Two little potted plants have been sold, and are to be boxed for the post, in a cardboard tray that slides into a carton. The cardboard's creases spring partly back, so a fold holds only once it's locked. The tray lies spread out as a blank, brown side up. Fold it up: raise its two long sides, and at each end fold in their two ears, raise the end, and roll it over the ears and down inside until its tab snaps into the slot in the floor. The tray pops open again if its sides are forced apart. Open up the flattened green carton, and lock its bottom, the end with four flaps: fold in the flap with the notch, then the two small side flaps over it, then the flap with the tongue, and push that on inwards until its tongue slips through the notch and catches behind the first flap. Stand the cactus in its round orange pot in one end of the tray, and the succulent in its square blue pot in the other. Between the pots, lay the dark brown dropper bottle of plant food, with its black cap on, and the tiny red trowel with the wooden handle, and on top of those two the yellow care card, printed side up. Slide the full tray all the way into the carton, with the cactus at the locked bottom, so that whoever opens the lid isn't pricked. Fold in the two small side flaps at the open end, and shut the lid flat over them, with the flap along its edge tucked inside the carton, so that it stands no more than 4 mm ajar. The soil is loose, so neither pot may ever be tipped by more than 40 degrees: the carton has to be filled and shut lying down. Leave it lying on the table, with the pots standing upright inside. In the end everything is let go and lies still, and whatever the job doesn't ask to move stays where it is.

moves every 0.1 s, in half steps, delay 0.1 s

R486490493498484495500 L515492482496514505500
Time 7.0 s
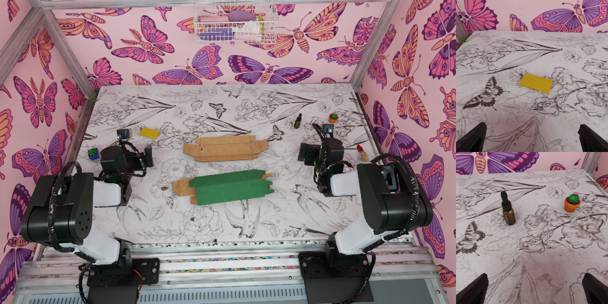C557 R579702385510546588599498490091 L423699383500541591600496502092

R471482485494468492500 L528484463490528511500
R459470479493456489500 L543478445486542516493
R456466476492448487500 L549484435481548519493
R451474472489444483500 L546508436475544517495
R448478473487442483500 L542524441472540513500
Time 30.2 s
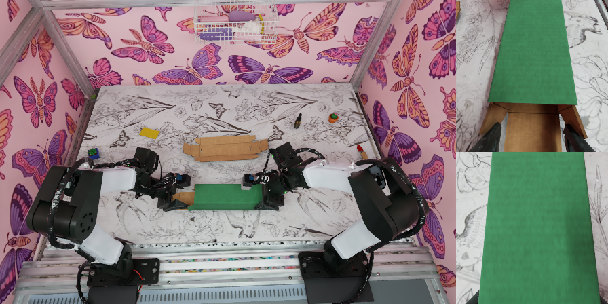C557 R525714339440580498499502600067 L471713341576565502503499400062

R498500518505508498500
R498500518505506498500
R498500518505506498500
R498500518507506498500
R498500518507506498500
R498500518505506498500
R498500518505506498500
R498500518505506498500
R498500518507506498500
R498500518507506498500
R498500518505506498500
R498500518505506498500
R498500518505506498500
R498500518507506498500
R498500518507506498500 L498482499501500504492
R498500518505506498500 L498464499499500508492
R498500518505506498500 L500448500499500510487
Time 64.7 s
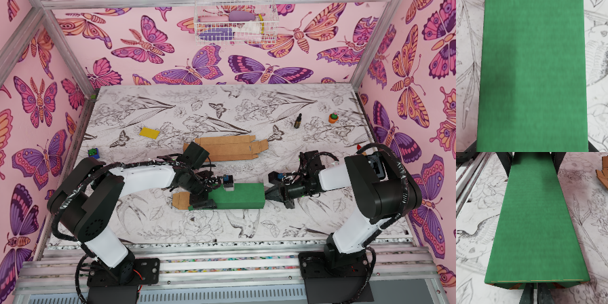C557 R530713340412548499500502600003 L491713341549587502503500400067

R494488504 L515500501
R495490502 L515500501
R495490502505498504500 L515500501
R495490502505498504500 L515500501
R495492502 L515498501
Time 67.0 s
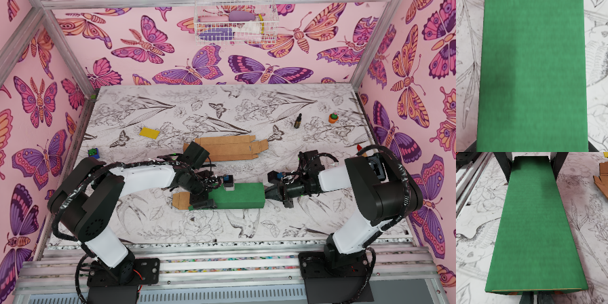C557 R529712341411547500500500600003 L491713341549587502504500400067

L515500499
L515500499
L515500501
L515500499
L515500499
L515500501
R515498499499500496500 L511500500
R530496500499500491500 L506500500
R542494496498500489500 L503500499
R548498490495500483500 L498500499
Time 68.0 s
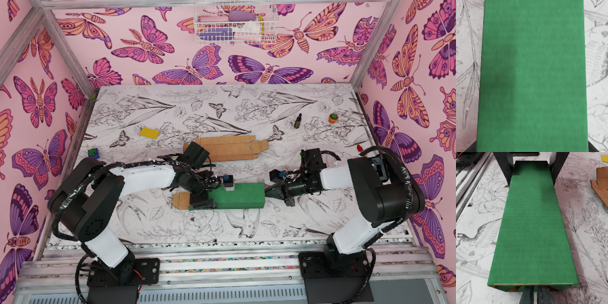C557 R530710341411546500499498600003 L491713341549587502504500400067

R549508481492500480513
R545516474490500480513
R542522472488500481508
R531526473486500480500
R530526477488500481515
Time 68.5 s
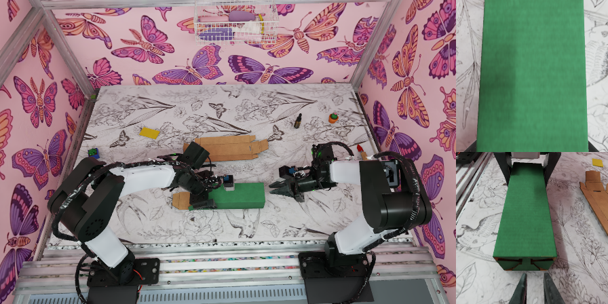C557 R537705343412547503499494600015 L491713341549587502504500400067

R529526478488500479514
R534526482488502479508
R534526482489502477500
R535526480489502477500
R528528480488500479500
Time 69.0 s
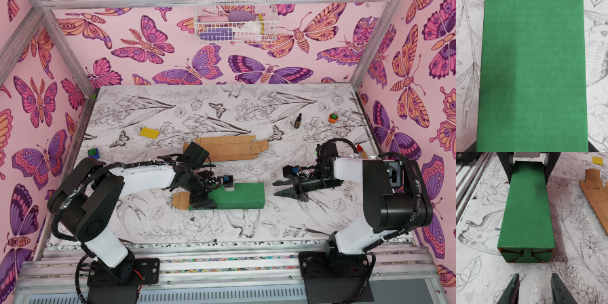C557 R540704343413549502499494600030 L491713341549587502503500400067

R524530481488500479500
R519532481486500480500
R519534481486502480500
R519532481485502482500
R519534483487502483500
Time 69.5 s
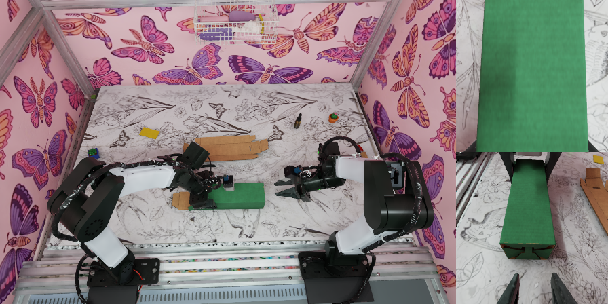C557 R541704342413550502498493600030 L491713341549587502503500400067

R516530485489502483500
R511526487490500486500
R508520488491500490500
R505514491494500494500
R502508494
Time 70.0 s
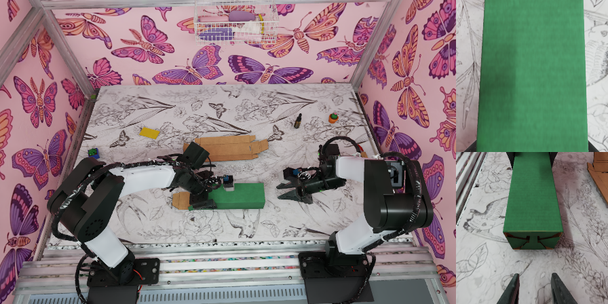C557 R543707341417556500499499600030 L491713341549587502503500400067

hold
hold
hold
hold
hold
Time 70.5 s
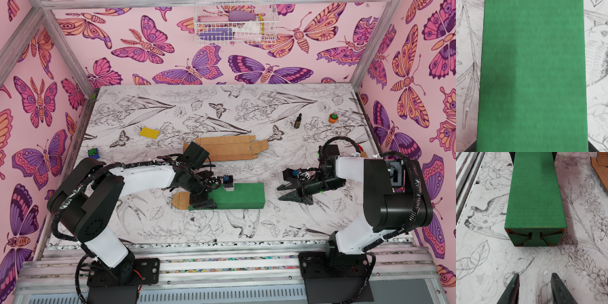C557 R544708340418557499499500600030 L491713341549587502503500400067

hold
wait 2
R499498502 L501500498500500500520
L501500498500500500520
L505496504501500498512
L513486517506498494500
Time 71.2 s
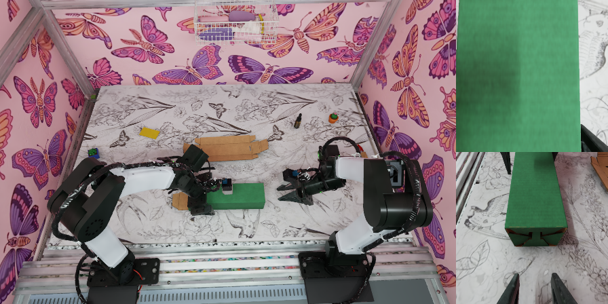C557 R544708340418557499499499600030 L489715338547588498503497400086

L514484520506498494500
L515484518506500494500
L513454517506500494500
L512426515506500494500
L507408509
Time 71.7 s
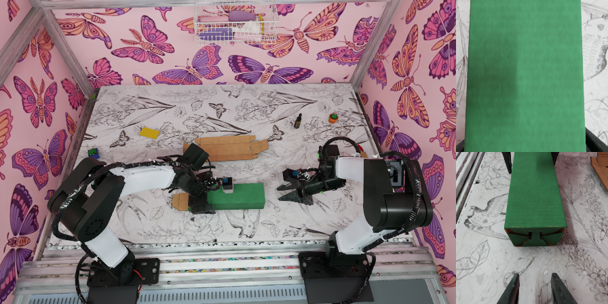C557 R544708340418557499499499600030 L490715339548588499503498400086

R501466522499502496512 L501384498
R504436542499504491512 L495374490
R498422565500506487519 L490410486
R493430572500508483513 L487452483492500504500
R490460547491506484507 L485490478490500505500
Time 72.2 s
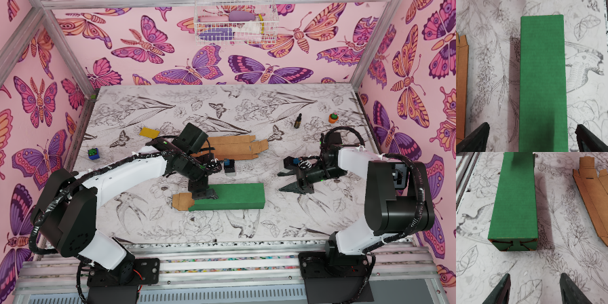C557 R544699348419558503500495600050 L493693343552585505503504400086

R478490543487508483513 L478502509492498506500
R468514548488510481513 L474498544
R464524553490510481507 L475496565
R461526567496510482513 L474496573
R459524579500512481513 L475496570499504496500
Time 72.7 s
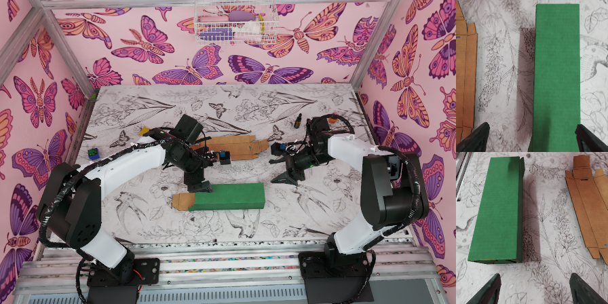C557 R537697355423564500501501600069 L488693350549587504506501400086

R459522579504512482507 L476496561498504495500
R457524580504512482512 L476496561498504495500
R456524582504512482512 L477496564497506497500
R457522580506512483507 L478496560497506497500
R473516558507510486500 L478500562497504497500
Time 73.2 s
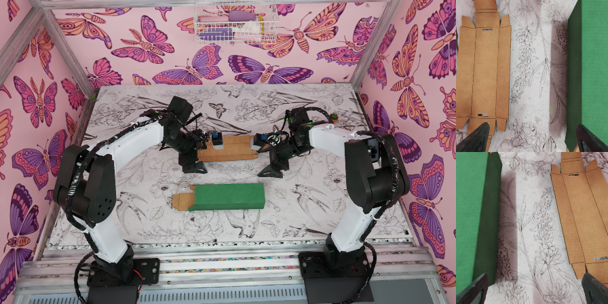C557 R527701366429570500504503600090 L483693367550587506508502400086

R490508539506510489500 L476504561495504496500
R501502528505508493500 L479506558495504496500
R501500526506506494500 L483518560495504496500
R499500525506504496500 L489526554493504495500
R499500525506504496500 L493528550493504495500
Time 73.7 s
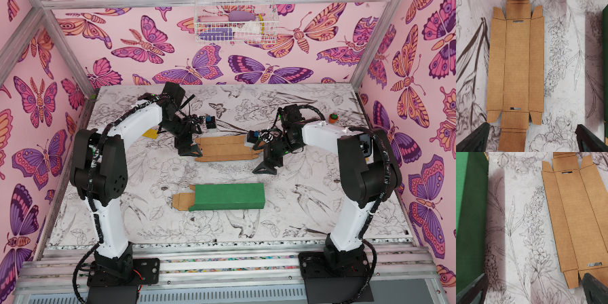C557 R525703370431573502506503600091 L478695383550586507508503400086

R499500521506504496500 L496520530493502495500
R500502513 L497518520495502496500
R499502504 L500514517495502496500
L503516520495502496500
L501518520495500496500
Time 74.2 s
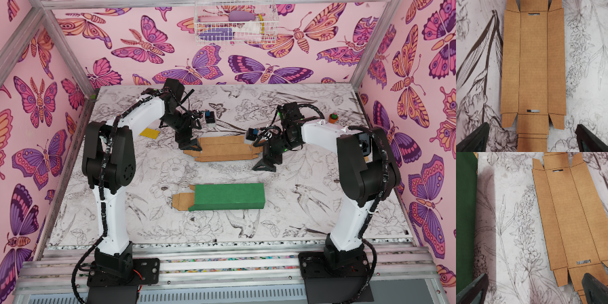C557 R526703373433574506508500600091 L478699390550586506508503400086

L498518512495500496500
L499514508495500496500
L500510511495500496500
L502508513
L502510513
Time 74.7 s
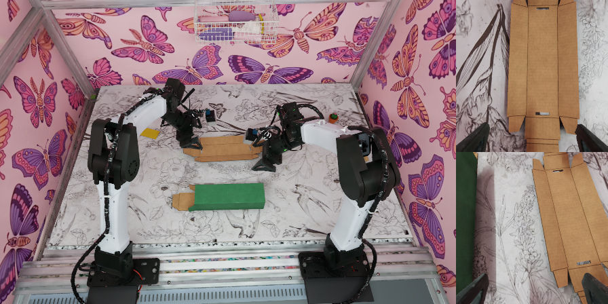C557 R525703373433574506508500600091 L478703395550586506508502400086

L500510506495502496500
L499508497495502496500
L498504493495502496500
L499502491495500496500
L501502492493500495500
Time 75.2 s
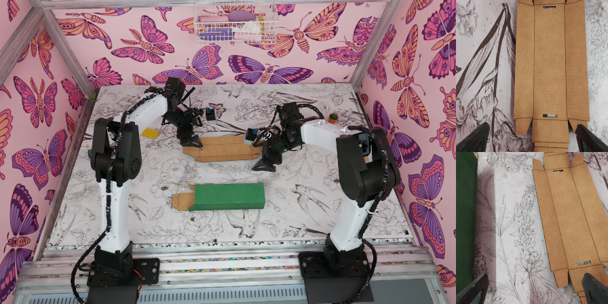C557 R525703372433574506508500600091 L478704397551586507508503400086

L501502492493500495500
L499502491494500498500
L500504494
L499504496
L501504498
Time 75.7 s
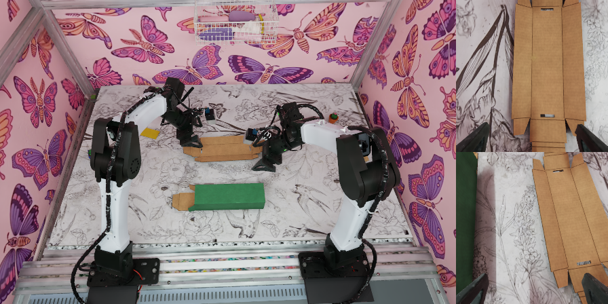C557 R525703372433574506508500600091 L478704396552585505508501400086

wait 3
L499496502
L499496502
L501496503
L499496502
L499496502
hold
hold
L511518504
L521536507498500499500
L520538509
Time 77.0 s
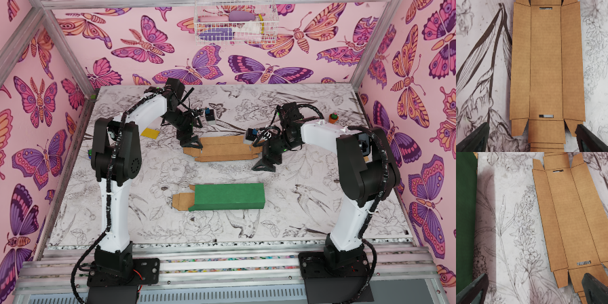C557 R525703372433574506508500600091 L478704396552585504508500400086

L522546510498500499495
L528540510498500499495
L532534511
L528528510
L520526505
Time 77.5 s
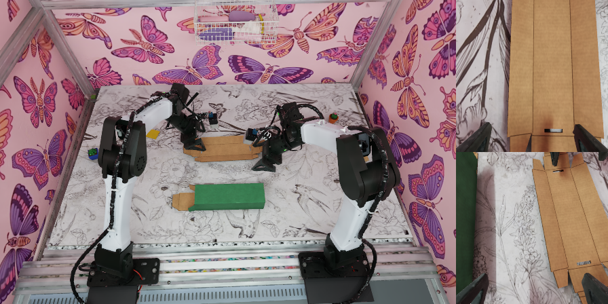C557 R525703372433574506508500600091 L480712397552586502507498400082

L511524504
L508524501
L508530496
L505536491495498502500
L504540489494498504500
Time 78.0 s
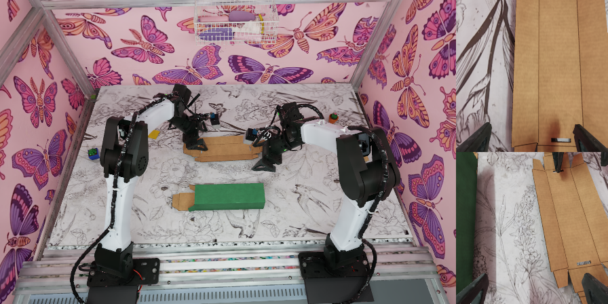C557 R525703372433574506508500600091 L481714399552585504508500400082

L504538489494498504500
L504530489
L504526489
L504524489
L504524489
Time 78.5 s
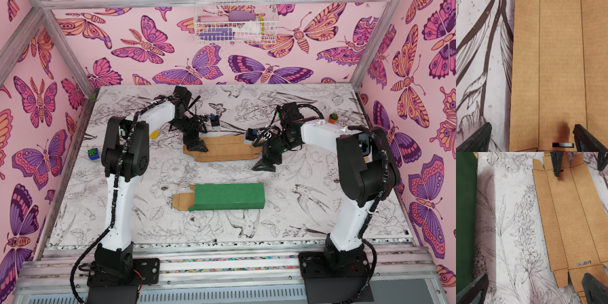C557 R525703372433574506508500600091 L481716399552585504508500400082

L504524489
L501520490
L499514496
L497510497
L497508497
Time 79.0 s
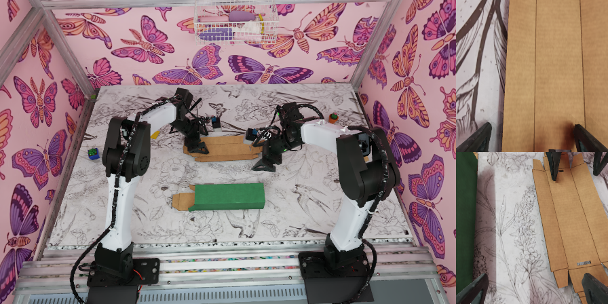C557 R525703372433574506508500600091 L482718398552585503508498400082

L497508497
L497508497
L497508497
L497508497
L497508497
L497508497
L497508497
L497508497
L498510489501502503483
L500512481503500503483
L500508483513502505488
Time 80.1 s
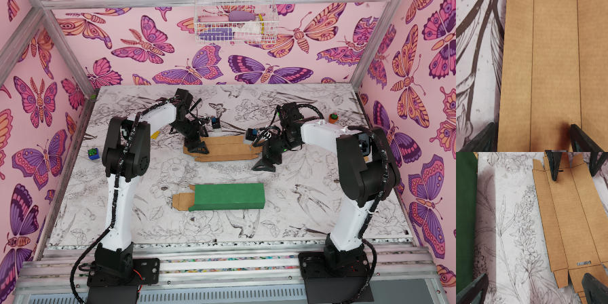C557 R525703372433574506508500600091 L482718397553585502509497400070

L499506491523502508500
L499506491524502509494
L500506489526502509500
L498508489524502509495
L498508489523502508500
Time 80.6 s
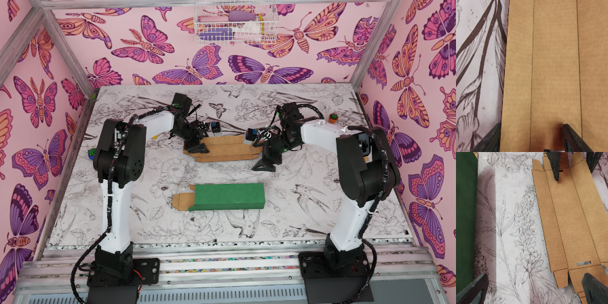C557 R525703372433574506508500600091 L483717396553583516510513401059

L498510489522502510495
L498510489522502510500
L498512489522500510495
L496512486523502508500
L496512488514502507500
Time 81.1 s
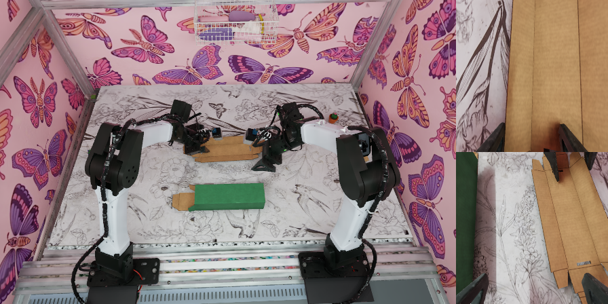C557 R525703372433574506508500600091 L483716396552580530510530405052

L496514488506502508500
L496518492489502507500
L496520494476502506500
L495522496466502505500
L493522495458502504500
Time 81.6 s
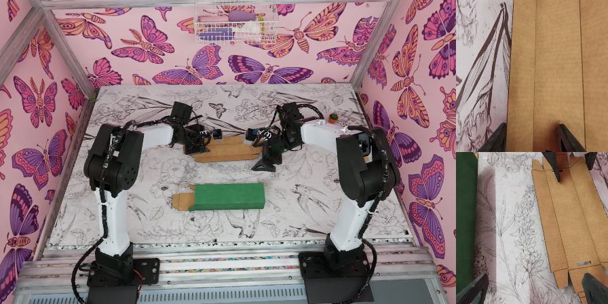C557 R525703372433574506508500600091 L483715397551580532509531406051

L487524489454502503500
L486524485453502502500
L485524482451500500500
L485524484453500500500
L483520481463500502500
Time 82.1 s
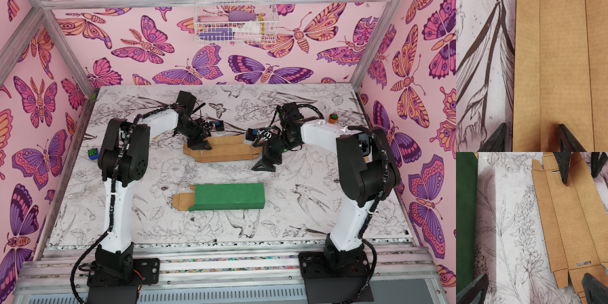C557 R525703372433574506508500600091 L485717399551585515508513401051

L484518479474500501500
L484516479484500503500
L485516482486500504500
L485516482486500504500
L483516481486500504500
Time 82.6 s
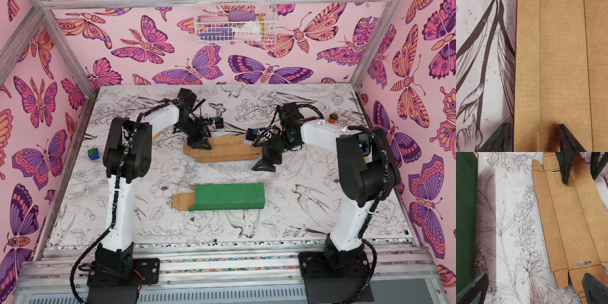C557 R525703372433574506508500600091 L485717399552585507508503400051

L485516482489500502500
L485514482490500503500
L486514485492500506500
L490514488494500504500
L493512491496500505500
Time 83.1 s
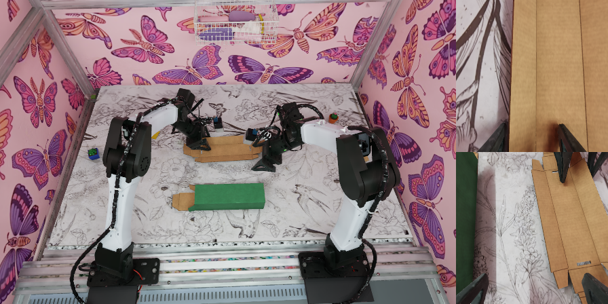C557 R525703372433574506508500600091 L484718398553585504508499400051

L494512492
L494512492
L494510494
L494510494
L494510494
L494510494
L494510494
L494510494
L494510494
L494510494
L495510496
L497508501501500504500
L499508504503500503487
L499506508505500504487
L499506510507500505484
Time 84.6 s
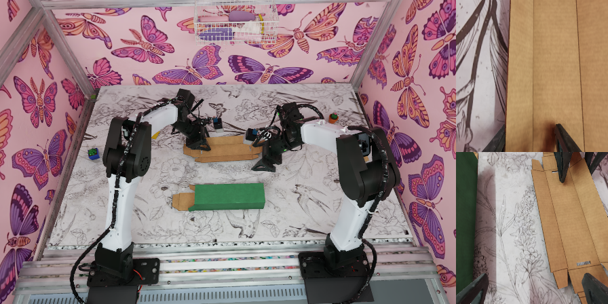C557 R525703372433574506508500600091 L484718397553585502508498400045

L499504508507500505489
L500504506508500503486
L497502508508500503491
L497502508509498503487
L497500508509498505491
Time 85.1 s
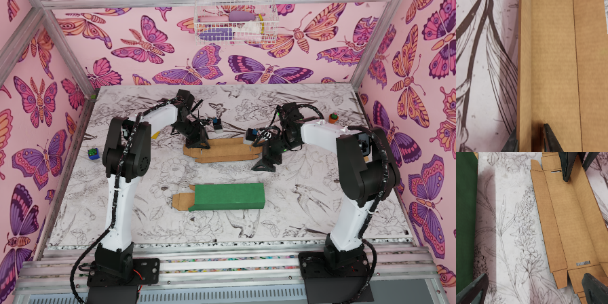C557 R525703372433574506508500600091 L484718396553585501508497400022

L499500510511498506491
L496498511511498506495
L496498511511498506489
L497500509509498505491
L499498510507498505500
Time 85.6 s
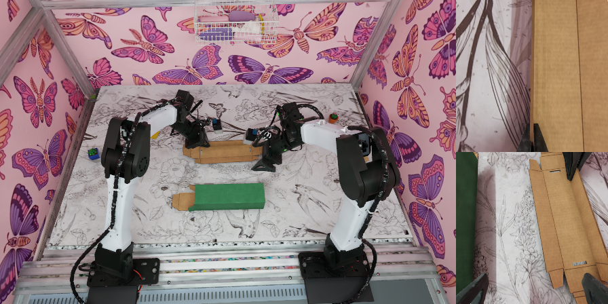C557 R525703372433574506508500600091 L483718396553585502508498400003

L499498508507498505500
L499498510507498505500
L499498510507498505499
L499498510507498505499
L499498510507498505499
L499498508507498505499
L499498510507498505499
L499498510507498505499
L499498508507498505499
L499498510507498505499
L499498510507498505499
L499498510507498505499
L499498510507498505499
L499498510507498505499
L499498510507498505499
L498492506507498505499
L499488502507498505499
L500488483507506505499
L500488470508512503499
L499488466508514503499
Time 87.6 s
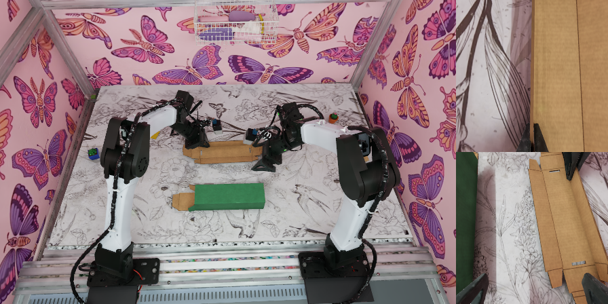C557 R525703372433574506508500600091 L483718395553585503507499400003

L502488465506516502499
L505488468506516502499
L506488470504516501499
L507488469504516501499
L509488469504514501499
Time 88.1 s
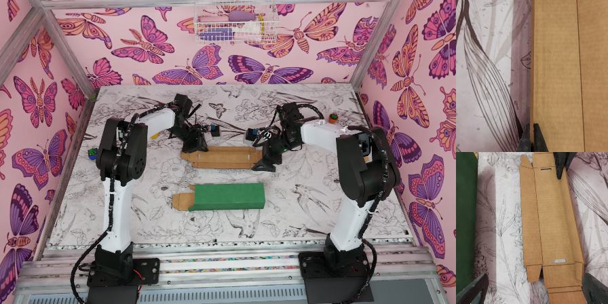C557 R525703372433574506508500600091 L482718390553585501499501400003

L509488469502512501499
L509494476502510501499
L510498483502508501499
L510498484
L510498484
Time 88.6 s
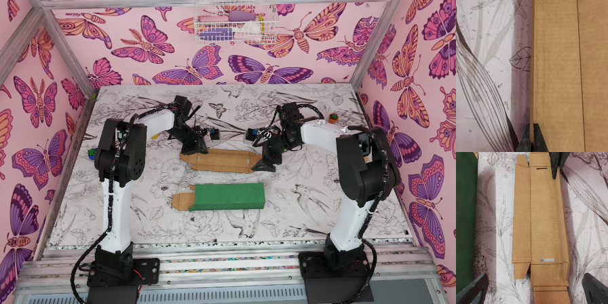C557 R525703372433574506508500600091 L482718388553585499495502400003

L512498485
L511498487
L511498487
L511498487
L512498485
L511498487
L511498487
L511498487
L511498487
L511498487
L511498487
R478510507 L511498487
R457522514 L511498487
R437532522500498500500 L511498487
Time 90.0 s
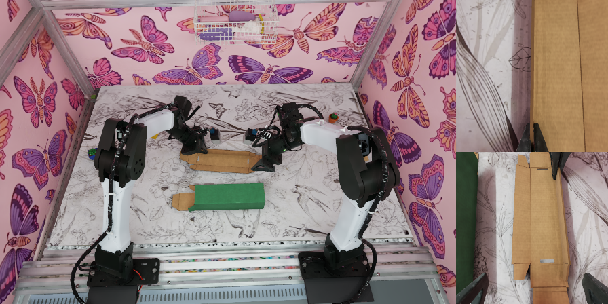C557 R524703372433574505507500600091 L482718388553584499494503400003

R434534532 L511498487
R452520538504504499500 L511498487
R477520534506506500500 L511498487
R492526529507508498500 L511498487
R498528525507506498500 L511498487
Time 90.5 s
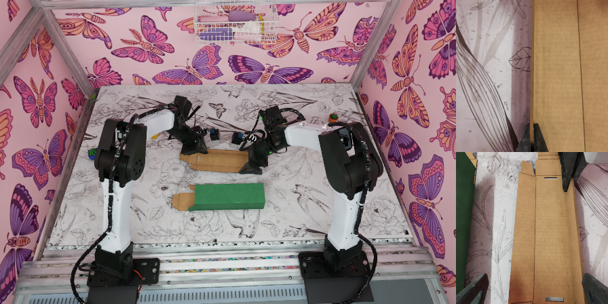C557 R514709373432573501504502600091 L482718388553584499494503400003

R502530511505506498500 L511498487
R502530501503504497500 L511498487
R502532501501504496500 L511498487
R501530504 L511498487
R501532504 L511498487
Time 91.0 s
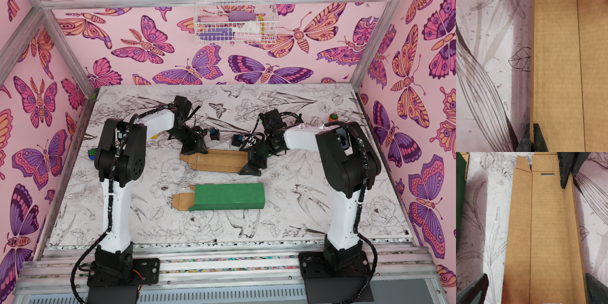C557 R514712373431572504505500600091 L482718388553584499494503400003

R503534503 L511498487
R503536503 L511498487
R503534503 L511498487
R503530503 L511498487
R503524503 L511498487
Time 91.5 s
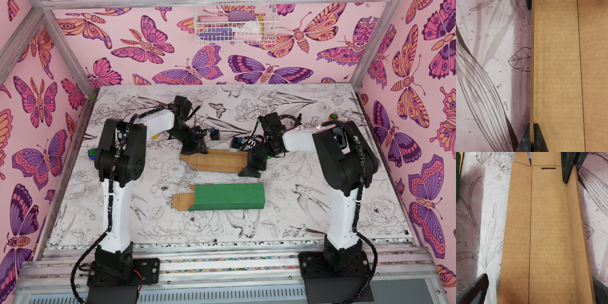C557 R513715373431572504506500600091 L482718388554584499493503400003

R503518503 L511498487
R503518503 L511498487
R503518503 L511498487
R503516503 L511498487
R503510503 L511498487
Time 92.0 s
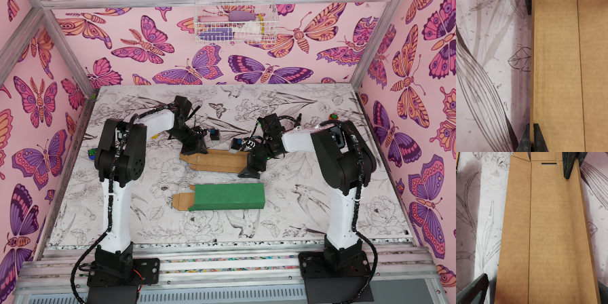C557 R514717373432573504506500600091 L482718388554584499493503400003

R501504503 L511498487
L511498487
L511498487
L511498487
L511498487
L511498487
R502502505501500498489 L511498487
R502504511501500498489 L511498487
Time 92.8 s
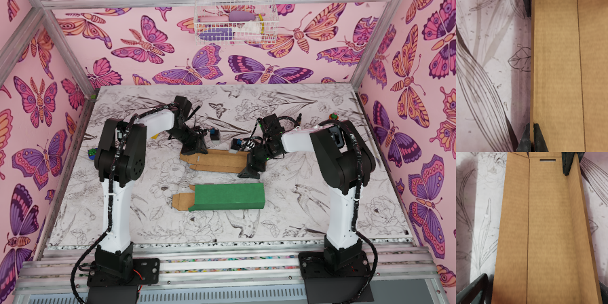C557 R514718374432573505507500600089 L482718388554584499493503400003

R504502514494500500489 L511498487
R504500514487500500493 L510498489
R503498516482500502488 L510498489
R505498517480500501489 L510498489
R504500518485500501486 L510498489
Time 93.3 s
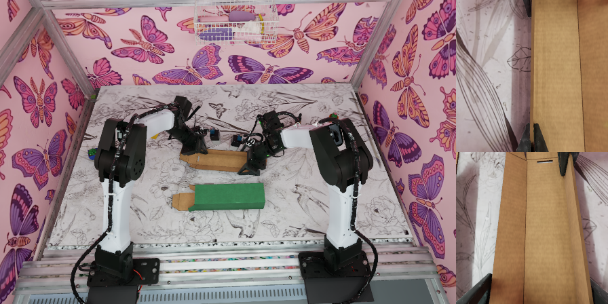C557 R514717374432573500507507599081 L482718388554584499493503400003

R503502516492498499488 L510498489
R504506512501498496491 L510498489
R506508508508498496495 L510498489
R506510508514498496495 L510498489
R506512506520498497500 L510498489
